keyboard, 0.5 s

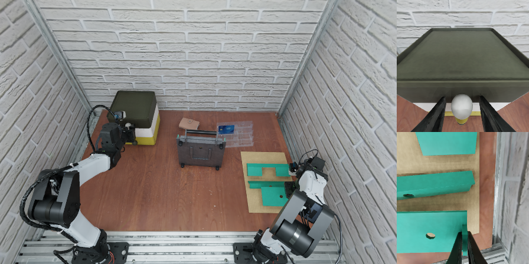R 425 840 329, 17 98 10, 98 -16 -8, 6. L -324 726 617, 3 33 94, 100 0 -3, 51. Camera 905, 1 78 63, 100 -1 0

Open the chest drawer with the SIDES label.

R> f29 w1 k5 j5 x6
